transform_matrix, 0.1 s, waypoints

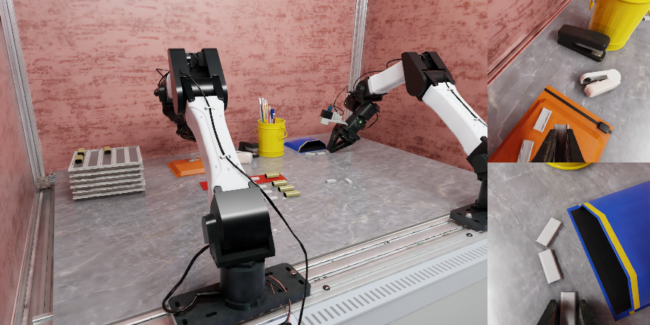R 535 -305 16, 25 59 -77, 92 -39 0, 23. L 593 126 81, 38 -66 -65, -87 -50 -1, 13. Camera -370 485 360, 85 -42 -32, -44 -90 0
right matrix: 0.304 0.919 0.250 0.535 0.706 -0.393 0.589 -0.305 0.640 -0.003 -0.769 0.016; gripper: 0.023
left matrix: 0.320 -0.866 0.383 0.593 -0.564 -0.499 -0.658 0.126 0.761 -0.005 -0.649 0.081; gripper: 0.013

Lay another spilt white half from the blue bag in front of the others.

right matrix: 0.302 0.921 0.247 0.535 0.707 -0.390 0.590 -0.305 0.640 -0.004 -0.769 0.012; gripper: 0.007
left matrix: 0.273 -0.910 0.313 0.549 -0.593 -0.415 -0.690 0.125 0.758 0.003 -0.652 0.092; gripper: 0.007
